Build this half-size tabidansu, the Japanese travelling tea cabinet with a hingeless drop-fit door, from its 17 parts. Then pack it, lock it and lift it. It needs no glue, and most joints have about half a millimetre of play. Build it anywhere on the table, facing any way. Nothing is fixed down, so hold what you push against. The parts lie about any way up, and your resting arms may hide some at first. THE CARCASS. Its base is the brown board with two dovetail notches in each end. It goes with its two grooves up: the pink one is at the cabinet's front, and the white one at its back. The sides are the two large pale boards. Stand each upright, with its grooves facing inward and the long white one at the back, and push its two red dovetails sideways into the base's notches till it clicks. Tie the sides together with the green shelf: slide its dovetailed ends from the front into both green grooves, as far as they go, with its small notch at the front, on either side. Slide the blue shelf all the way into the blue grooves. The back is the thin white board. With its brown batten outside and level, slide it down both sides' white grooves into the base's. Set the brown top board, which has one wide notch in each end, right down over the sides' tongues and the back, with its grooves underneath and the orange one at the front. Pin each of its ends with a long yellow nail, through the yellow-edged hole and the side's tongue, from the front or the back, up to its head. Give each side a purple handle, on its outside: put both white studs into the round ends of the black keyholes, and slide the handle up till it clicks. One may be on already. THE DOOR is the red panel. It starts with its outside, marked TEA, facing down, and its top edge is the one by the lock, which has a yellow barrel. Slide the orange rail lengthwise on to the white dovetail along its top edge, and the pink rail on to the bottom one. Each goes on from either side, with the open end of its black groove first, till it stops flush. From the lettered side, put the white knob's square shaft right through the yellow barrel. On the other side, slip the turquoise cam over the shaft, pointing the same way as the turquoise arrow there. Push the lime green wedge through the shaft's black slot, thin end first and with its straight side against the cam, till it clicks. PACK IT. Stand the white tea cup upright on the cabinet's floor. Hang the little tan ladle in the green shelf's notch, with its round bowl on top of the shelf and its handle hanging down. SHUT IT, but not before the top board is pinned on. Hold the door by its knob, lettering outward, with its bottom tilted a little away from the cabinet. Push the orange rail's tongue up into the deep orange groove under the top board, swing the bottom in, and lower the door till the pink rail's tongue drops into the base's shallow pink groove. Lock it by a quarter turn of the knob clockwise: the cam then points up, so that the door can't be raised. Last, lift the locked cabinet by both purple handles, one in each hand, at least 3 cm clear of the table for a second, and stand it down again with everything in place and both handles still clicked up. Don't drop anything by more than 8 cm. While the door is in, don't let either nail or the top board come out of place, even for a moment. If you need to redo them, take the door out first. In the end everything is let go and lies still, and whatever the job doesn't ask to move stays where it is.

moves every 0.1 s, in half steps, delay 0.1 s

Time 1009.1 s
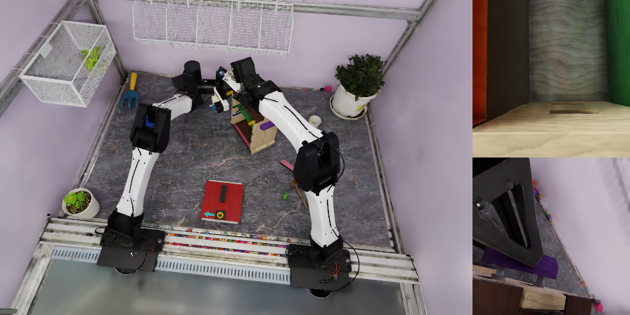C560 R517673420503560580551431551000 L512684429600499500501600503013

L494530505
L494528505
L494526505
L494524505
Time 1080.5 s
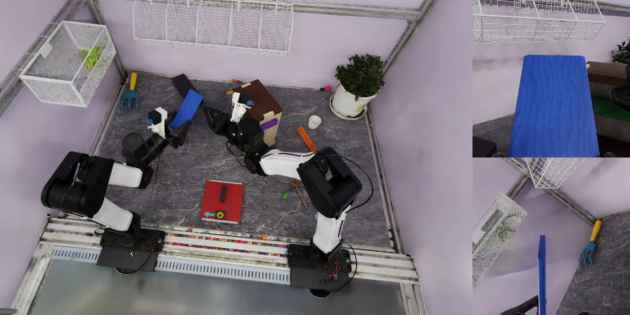C560 R482667386430495572540580544031 L462675385561489578579498438057

R490516479498494504500 L500506502
R488514483498496504500
R488510485
R488508487
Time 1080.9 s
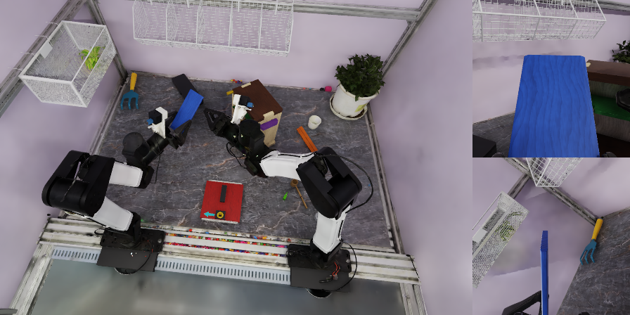C560 R482667385430495571539581544031 L462676386561489578579497438057

R488510487
R488512487
R488510487
R491512491
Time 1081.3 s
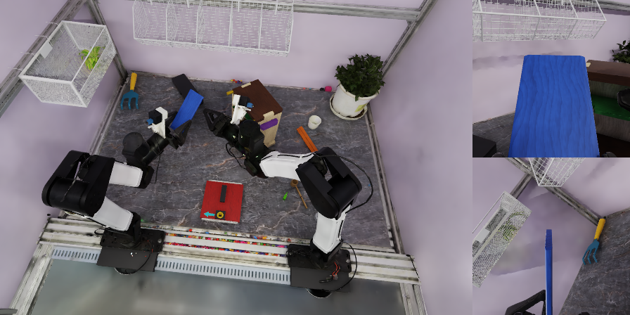C560 R482667384429494571537581545031 L462676386561489578579497438057

R496510496
R498510500
R498508500
hold
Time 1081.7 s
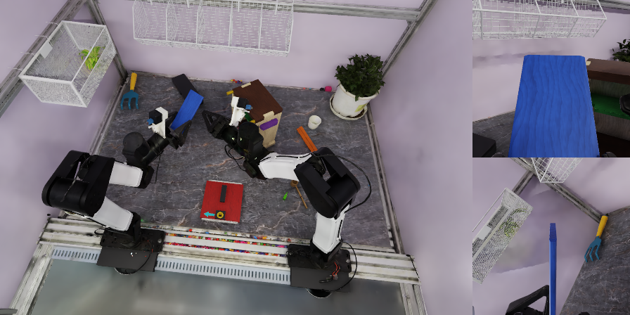C560 R481668384429494570537582545031 L462676386561490579579497438057

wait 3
R493500507
R485498514
R476496521500502502500
R473488525
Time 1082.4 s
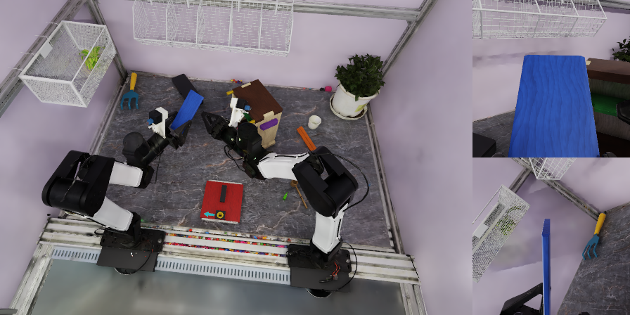C560 R480670384429495570537582544031 L462676386561490579579497438057

R473484527
R477486529
R487488524
R487492524
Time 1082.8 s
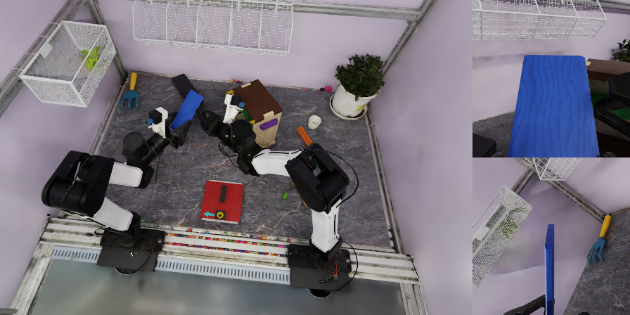C560 R475669387428493569535582546031 L462676386561490579579497438057

R488496521
R485494524
R490496517
R490496517
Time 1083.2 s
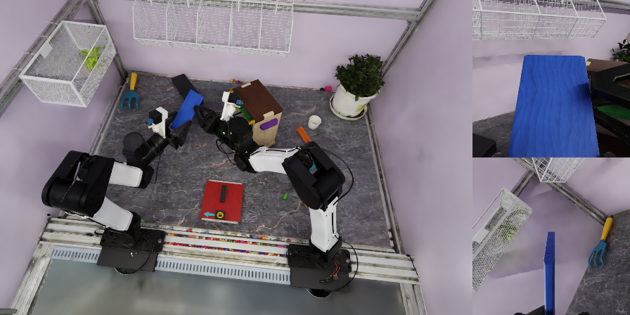C560 R474669389428492569535582546031 L462676386561490579579497438057

R490494517
R486494522
R488496519
R494498515
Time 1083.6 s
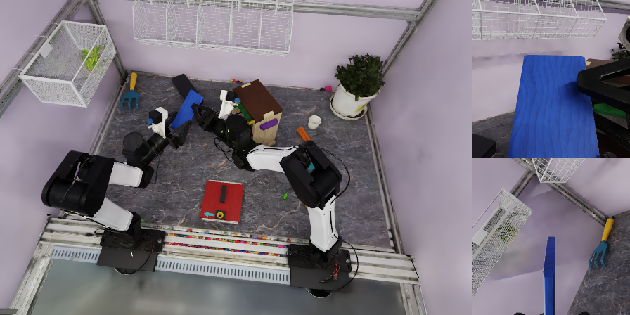C560 R472668391428492569535582546031 L462676386561490578579497438057

R497498510
R499496510
R499494510
R499494510
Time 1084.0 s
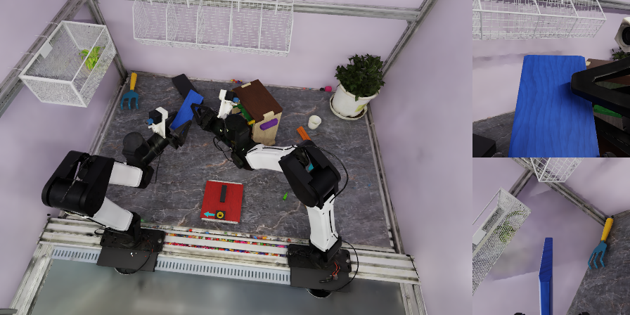C560 R471669392428493569536582545031 L462676386561490578579497438057

R499496508
R500500504
hold
R500502502498502498468
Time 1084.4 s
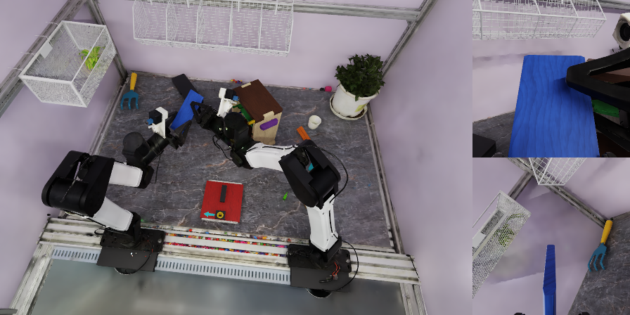C560 R471668393429493570536582545031 L462676386561490578579497438057

R500500500500502498468
R500498500500500500488
R502500500500502500495
R502498500500502500495
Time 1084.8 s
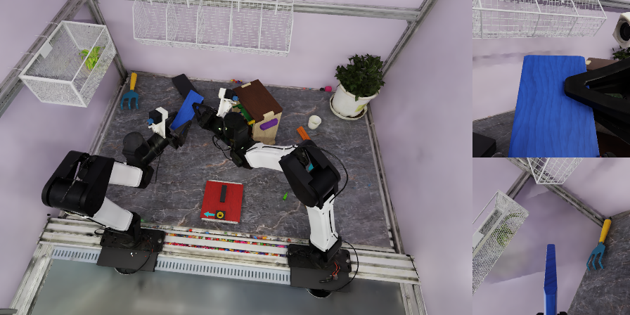C560 R471668393429494570537582544006 L462676386561491579579497438057

R502498502500500500495
R502498500
R500498500
R500498500
hold
L500498500500500500530
L500498500500500500530
L500498500500500500526
R500494498
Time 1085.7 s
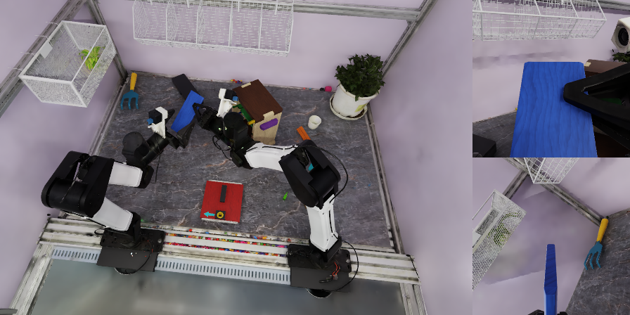C560 R471669393430495571538582543006 L462675386561490578579497438085

R500490498 L500506500
R500490498 L500506500
R500490498 L500508500
R500490498 L500506500
R500490498 L500506500
R500490498 L500506500
R500492500 L502506500
R500494500 L500506500
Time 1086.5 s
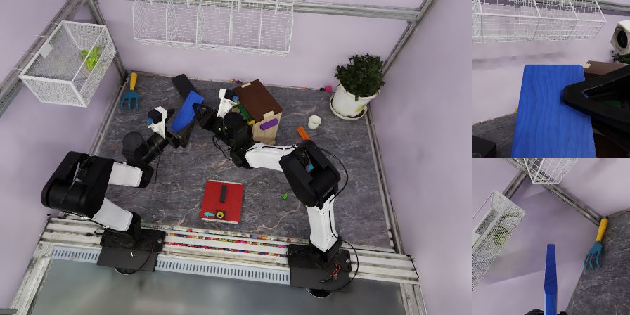C560 R471669393430495571538582543006 L462675386561489578579497438085

R500496500 L500506500
L500506500
L500506500
L500504500
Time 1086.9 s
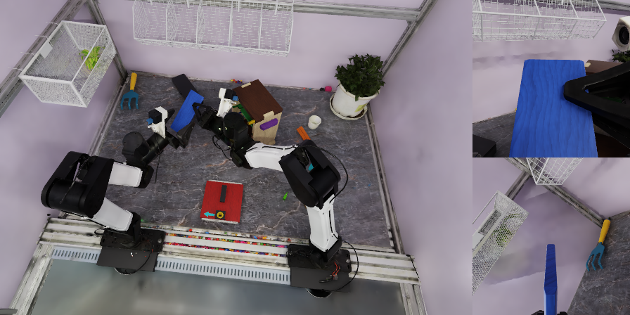C560 R471668393430494571537582544006 L462675386561490579579497438085

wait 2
L495504492
L492504483500502500500
L489506475500504502500
L490504467502506502500
L486496465509506505500
L486492461513506509500
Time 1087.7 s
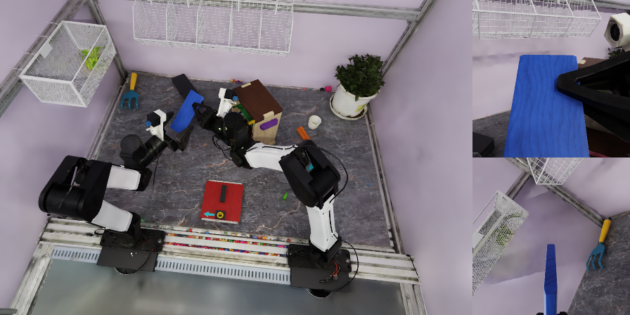C560 R471668393429494571537582544006 L461676382563490577578497437085

L493478456523508511500
L501468454532512515500
L513458450538516518500
L516452446544516519500
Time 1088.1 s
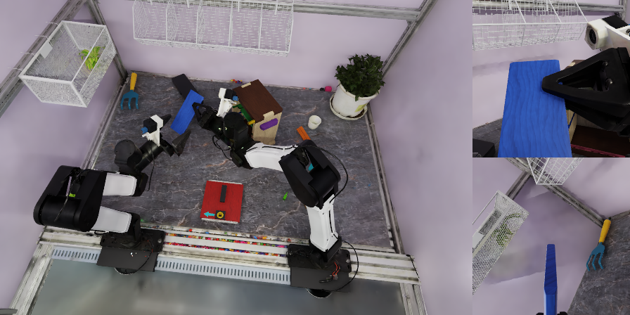C560 R471668393429494571537582544006 L460673377566487574575506434085

L524448441549518521460
L525450439549520523460
L529454438547522523465
L530458440545522523485
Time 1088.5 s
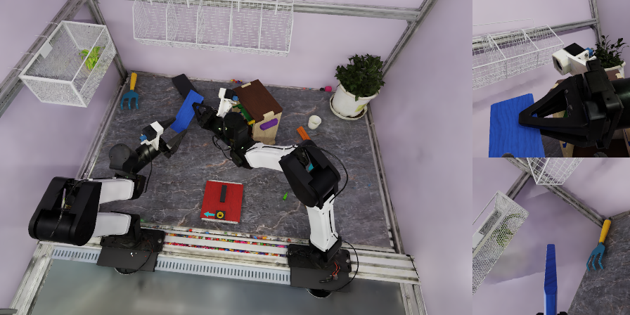C560 R471668393429494571537582544006 L463665369574478564567528431043

L532462442543522523492
L532462444543522523500
L534458446543524521500
L532454448545522521500
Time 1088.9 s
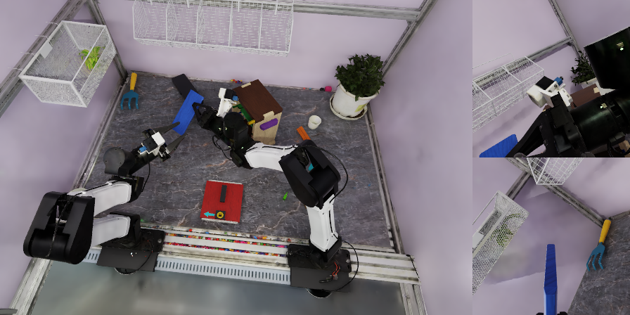C560 R471668393429494571537582544006 L467658360583473549556550433032

R507502477494492497495 L532454448545522521500
R517504456487482493495 L532454448545522521500
R526504429479470490495 L532454448545522521500
R530492412473462491495 L533456450543522523500
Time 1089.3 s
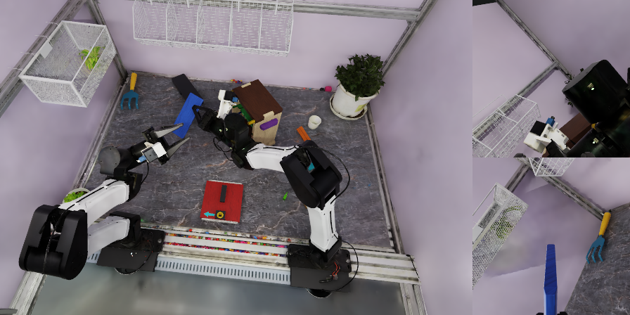C560 R471670390426498567536583543006 L471649352590471532543570443032

R539468413473462495495 L529464456537520522500
R543462415471462495495 L526470461532518520500
R539472421471466495495 L523482471526516517500
R539478421469466493495 L523484473524516517500
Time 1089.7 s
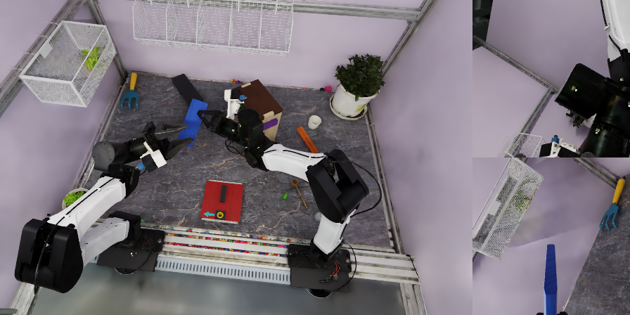C560 R477662379416504554530586540006 L475641344595474516531585458032

R541484419465466494495 L523478471524516515500
R540488423465468494495 L521476471524514515500
R541482419463468494495 L520474468526514515500
R541480417463466494495 L520476468526514515500
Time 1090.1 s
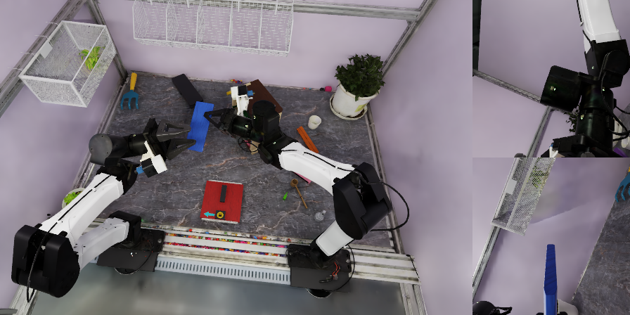C560 R483654370409509541524591534006 L478636339598479505521593470032

R537480419463468496495 L519480472522514514500
R541460415462464498495 L519472470524514513500
R544442405458462501495 L520464466528514513500
R545428400458460501495 L520454466527512509500
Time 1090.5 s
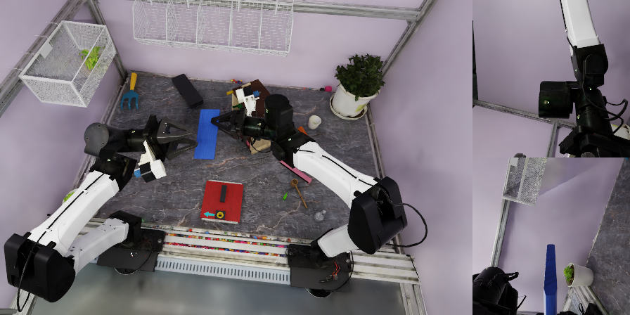C560 R489649360404515525521595523006 L481629333599484494515598485032

R547422398458460503495 L517454468525510507500
R539430403458460503495 L513480487511504507500
R534446412458464501495 L508498497503500506500
R526466427464470498495 L505514508495498507500
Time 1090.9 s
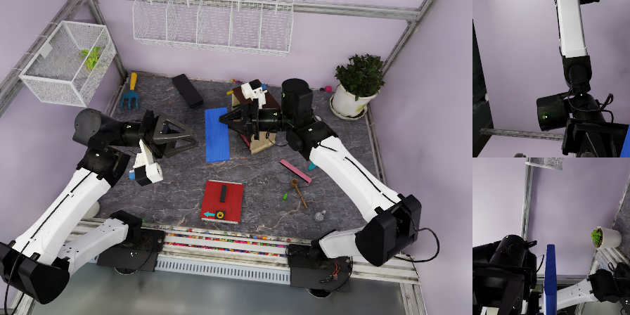C560 R495635349401513507514598512006 L483620326598487486513599500032

R523468439470476499495 L505512506492498505500
R520466447476480501495 L502506504494500503500
R517464456480484502495 L502502504
R516466460484486502495
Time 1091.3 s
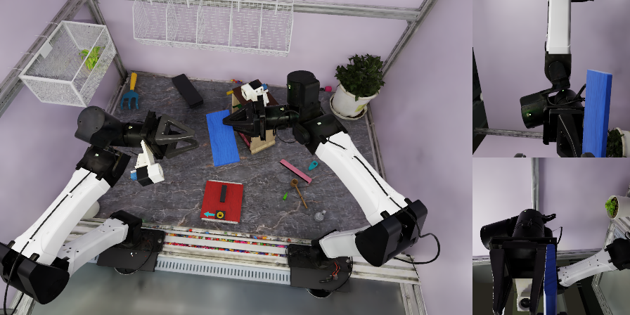C560 R497629343401513495512599502006 L483622327598489486511599499032

R515478468488490501495
R509482477490492501495
R506484481492494501495
R504478483496494500495
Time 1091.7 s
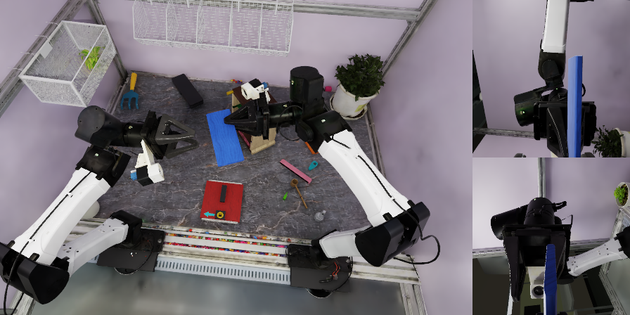C560 R498625341401511490511599499006 L483622327598489486511599498032

R502480486496494500495
R501484490496494500495
R497494492494494499495
R498504496492494497495
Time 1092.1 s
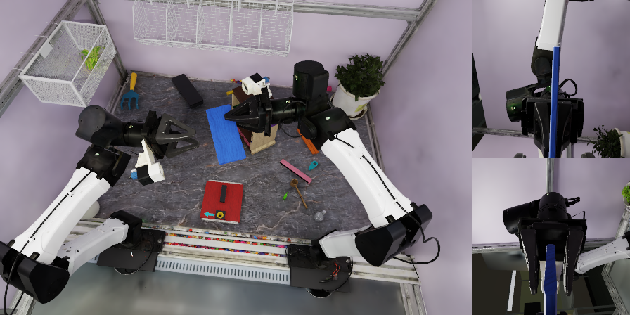C560 R498620339401509489509600501006 L483622327598489486510599498032

R500508496492496497495
R501510494492496497495
R501510492492496499495
R501510492494496499495
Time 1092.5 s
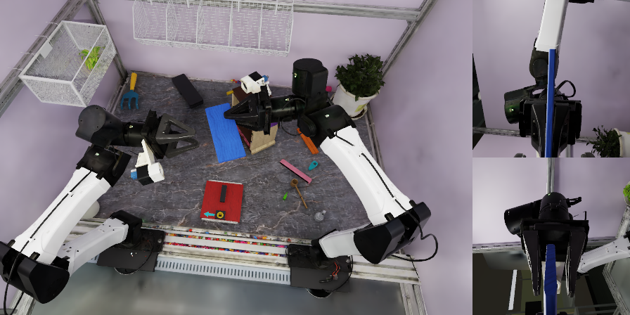C560 R498619340401509489509600500006 L483622327598489486510599497032

R501510494494496499495
R501510494494498499495
R502510496
R500510498
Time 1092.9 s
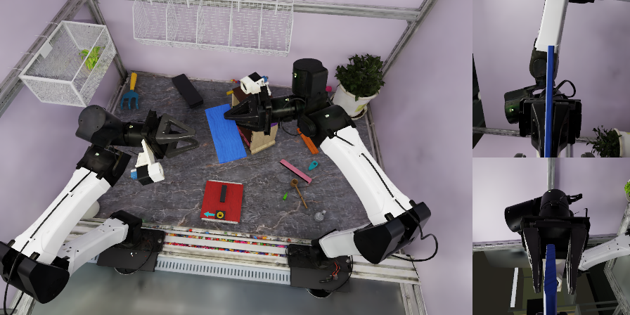C560 R498620339401509487509600499006 L483622327598489486510599497032

R502504498
hold
hold
L510498499
L522496500
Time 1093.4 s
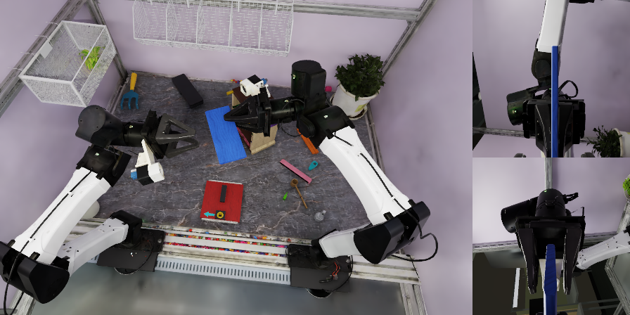C560 R498621339401509487510599497006 L483622327598489486511599497032

L530498501
L533504506
L533510510498494502500
L533508508498494502500
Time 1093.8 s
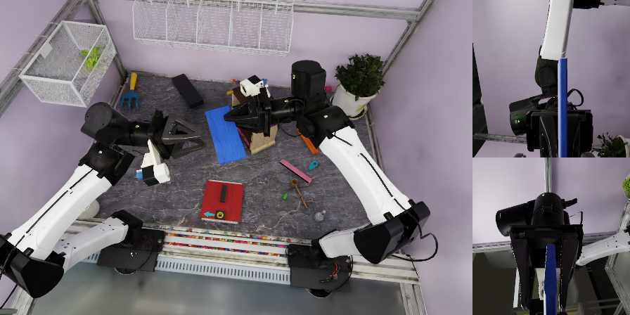C560 R498621339401509487510599497006 L488620326598488484512599498032

L531506509498494502500
L525506507500494502500
L521506508500494502500
L513506507500494502500
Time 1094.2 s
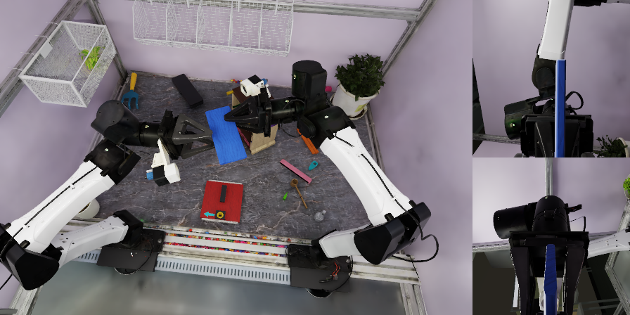C560 R498621339401509487510599497006 L493620326598488485512599497032

L513504505
L514504502
L516504502
L514504502
